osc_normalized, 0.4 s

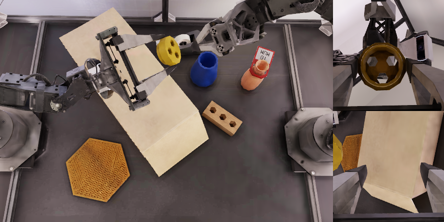R 142 -88 321, 4 71 -71, 68 -54 -50, 60. L 99 -2 348, 43 -90 5, 77 40 50, 52. Camera -148 -5 773, 30 0 -95, 1 -100 1

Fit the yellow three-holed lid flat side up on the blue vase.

[-0.164, 0.096, 0.351, 0.234, 0.152, -0.091, -1.00, 0.000, 0.000, 0.000, 0.000, 0.000, 0.000, -0.25]
